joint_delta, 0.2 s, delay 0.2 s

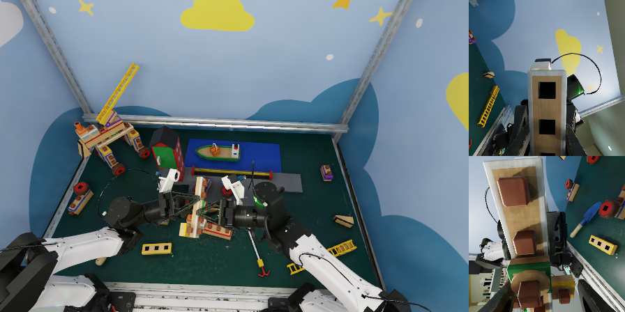R joints 38 61 42 1 -46 60, 184 -10 264, 9 97 -22, 28 -23 -93, 61. L joints -36 77 25 72 42 -88, 220 14 284, 19 -95 26, -32 19 93, 31. Camera -115 -76 901, 62 -1 -78, 3 -100 3

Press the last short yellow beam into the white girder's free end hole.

R523526506536531517501 L500500500500500500469
